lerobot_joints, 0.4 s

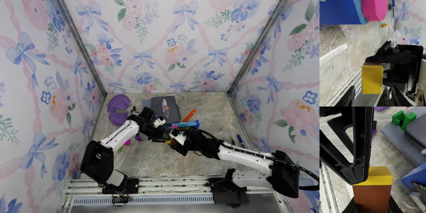R joints 53 72 41 -10 -10 -1, 193 -1 147, 30 69 -65, 86 -49 -12, 36. L joints -28 86 63 -49 53 -20, 209 45 184, -21 -79 -57, -17 -54 82, 53. Camera -116 85 900, 62 -1 -78, -1 -100 0
{"right_j1.pos": 53.2, "right_j2.pos": 72.3, "right_j3.pos": 40.7, "right_j4.pos": -9.6, "right_j5.pos": -9.5, "right_j6.pos": -0.5, "right_grip.pos": 39, "left_j1.pos": -27.7, "left_j2.pos": 86.0, "left_j3.pos": 62.6, "left_j4.pos": -48.6, "left_j5.pos": 53.0, "left_j6.pos": -20.1, "left_grip.pos": 58}

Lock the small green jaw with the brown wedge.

{"right_j1.pos": 53.2, "right_j2.pos": 72.3, "right_j3.pos": 40.7, "right_j4.pos": -9.6, "right_j5.pos": -9.5, "right_j6.pos": -0.5, "right_grip.pos": 23, "left_j1.pos": -27.9, "left_j2.pos": 86.3, "left_j3.pos": 62.8, "left_j4.pos": -47.2, "left_j5.pos": 52.3, "left_j6.pos": -20.0, "left_grip.pos": 59}
